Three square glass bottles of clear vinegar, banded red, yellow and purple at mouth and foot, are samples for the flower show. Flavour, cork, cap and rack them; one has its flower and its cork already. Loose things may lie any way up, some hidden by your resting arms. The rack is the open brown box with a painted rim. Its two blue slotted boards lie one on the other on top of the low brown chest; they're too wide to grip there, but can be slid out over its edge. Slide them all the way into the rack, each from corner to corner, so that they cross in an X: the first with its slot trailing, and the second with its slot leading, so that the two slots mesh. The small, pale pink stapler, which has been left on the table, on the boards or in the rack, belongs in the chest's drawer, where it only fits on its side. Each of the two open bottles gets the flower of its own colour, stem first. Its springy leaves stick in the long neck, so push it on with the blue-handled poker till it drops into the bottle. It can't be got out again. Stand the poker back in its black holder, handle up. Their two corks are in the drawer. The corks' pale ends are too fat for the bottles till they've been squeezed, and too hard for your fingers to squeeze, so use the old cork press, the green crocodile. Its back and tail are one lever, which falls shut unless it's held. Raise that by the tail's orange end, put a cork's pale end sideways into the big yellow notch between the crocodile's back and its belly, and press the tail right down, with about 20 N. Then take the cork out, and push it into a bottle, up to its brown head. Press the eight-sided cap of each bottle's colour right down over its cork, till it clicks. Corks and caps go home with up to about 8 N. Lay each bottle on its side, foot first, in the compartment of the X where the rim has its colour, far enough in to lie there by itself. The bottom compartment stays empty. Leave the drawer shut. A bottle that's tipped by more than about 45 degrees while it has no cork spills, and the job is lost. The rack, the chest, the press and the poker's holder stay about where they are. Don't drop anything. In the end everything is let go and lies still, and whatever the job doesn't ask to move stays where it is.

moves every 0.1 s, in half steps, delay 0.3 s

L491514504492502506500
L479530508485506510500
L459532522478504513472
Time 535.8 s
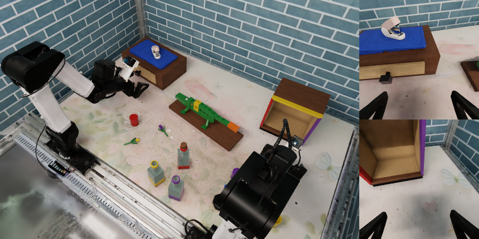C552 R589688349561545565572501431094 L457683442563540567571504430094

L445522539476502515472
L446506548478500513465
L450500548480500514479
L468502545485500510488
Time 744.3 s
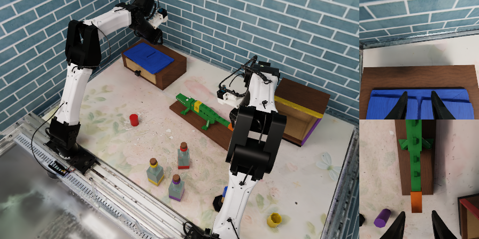C552 R550679378487598512570501572040 L475671493539580545575501434036

L501510502
L501510502
L500510500
L500508500
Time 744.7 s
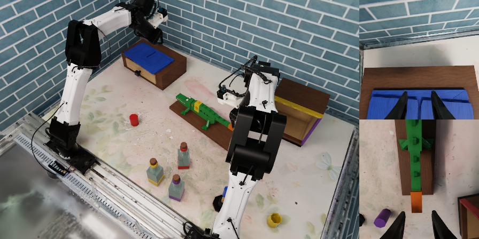C552 R550679378487598512570501572040 L475670493539580546575501434036

L500504500
L500502500
hold
hold
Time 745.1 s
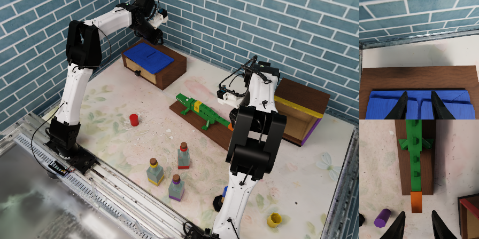C552 R550679378487598512570501572040 L475671493538580545575501434036

L495518489492504506500
L488536476484510512500
L488544476482512513500
L491544480482512513500
L491530491490508507500
L494518499497504502500
L490516497
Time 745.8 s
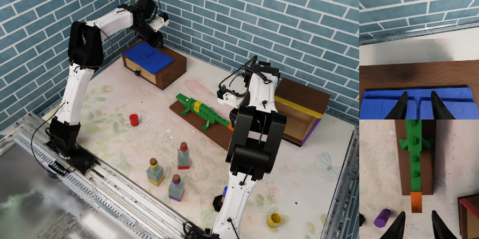C552 R550679378487598512570501572040 L475677491536585538572500431036

L488522494497500502500
L488518494
L492502499
L493498500
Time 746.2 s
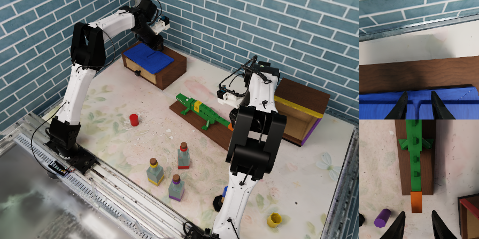C552 R550679378487598512570501572040 L475680491536586536571500430036

L493498500
L493498500
L493498500
L493498500
L493498500
L493498497
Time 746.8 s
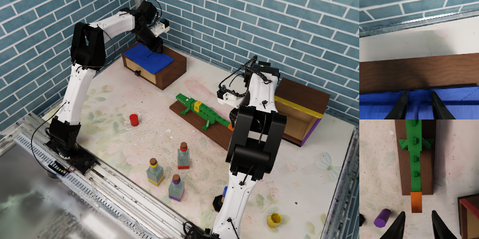C552 R550679378487598512570501572040 L474681490536587535571499430036

L493498497
L493498497
L493500497
L493498497
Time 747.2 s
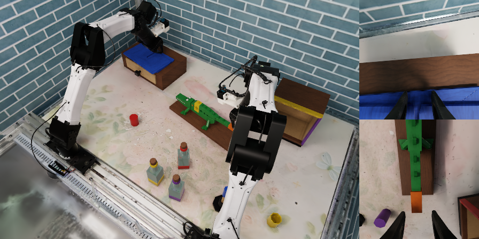C552 R550679378487598512570501572040 L474681490536586536571499430036

L490512490495494503500
L487524485490488507500
L483534480487486509500
L480546475484484512500
L471546466483488514500
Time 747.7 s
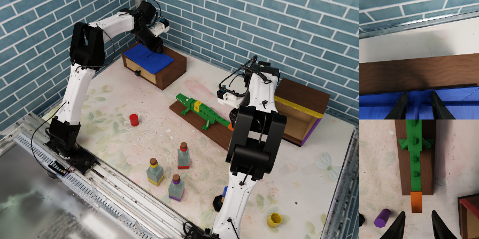C552 R550679378487598512570501572040 L474681490537586536571499430036

L462544461482490516500
L455544451480492517500
L453544445478492518500
L451544442476494517500
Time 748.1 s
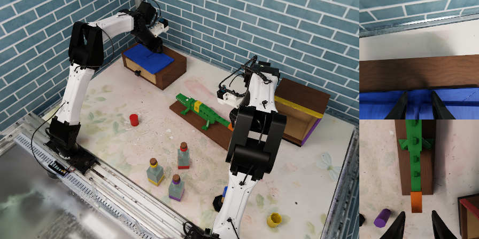C552 R550679378487598512570501572040 L474681490536585538573499432036

L451544442476494517500
L454544442476494517500
L455544441474496516500
L464544449476496515500
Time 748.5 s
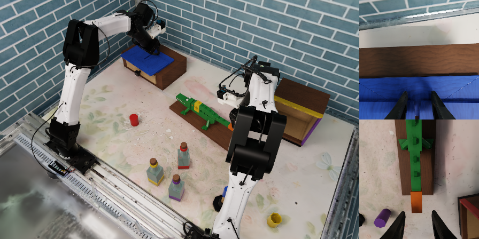C552 R550679378487598512570501572040 L470681486533587537574500433036

L470544458476496515500
L475544461478496513500
L476544463478496513500
L476544463478496513500
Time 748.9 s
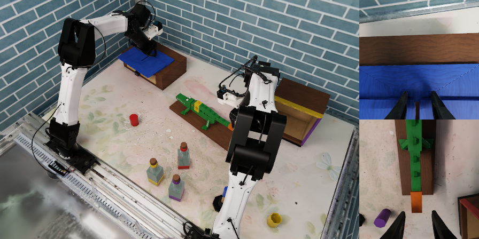C552 R550679378487598512570501572040 L467681484532587537575500434036

L476544463478496513500
L476544463478498513500
L477544465478498513500
L477542465479498512500
L477542465479498512500
L477542465478498513500
L477542465478498513500
L477542465479498512500
L477542465479498512500
L477542465479498512500
L477542465479498512500
L500500500500500500500
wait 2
L498502497
L500492497
L502482499502500499500
L504466499503500498500
L507448500508500497500
L511436505508498494500
L513426511510496490500
L516410516518484477500
L521394522527472466500
L504382509533454450500
